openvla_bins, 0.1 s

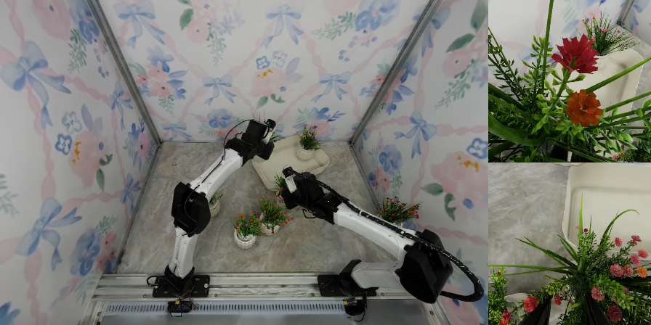R 173 121 841, -33 -6 94, 88 -37 28, 30. L 100 -70 876, 47 -11 87, 80 47 -37, 10. Camera 884, 0 -62 -78

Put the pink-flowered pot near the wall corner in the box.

128 128 128 128 128 128 81 138 129 130 127 131 132 0
